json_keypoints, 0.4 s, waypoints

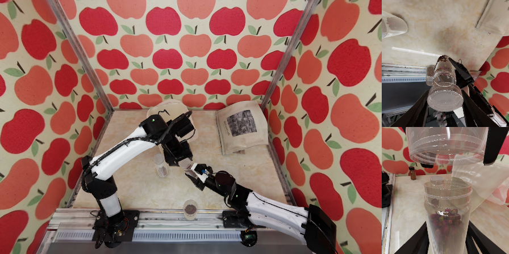R 172 -47 178, 56 80 -19, 82 -54 18, 52. L 169 -18 271, -3 -34 -94, 30 -90 32, 55. Camera -146 -42 877, 64 0 -77, 1 -100 1
{"right": {"points": [103.7, -143.0, 200.5, 141.8, -27.3, 171.0, 201.3, -66.0, 184.1]}, "left": {"points": [173.1, 22.8, 384.0, 180.7, -51.7, 283.0, 158.2, 15.7, 259.4]}}

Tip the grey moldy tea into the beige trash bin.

{"right": {"points": [103.7, -143.0, 200.5, 147.1, -30.8, 172.2, 195.9, -62.5, 182.9]}, "left": {"points": [191.5, 65.9, 382.1, 205.6, 3.3, 276.0, 180.9, 58.4, 258.7]}}
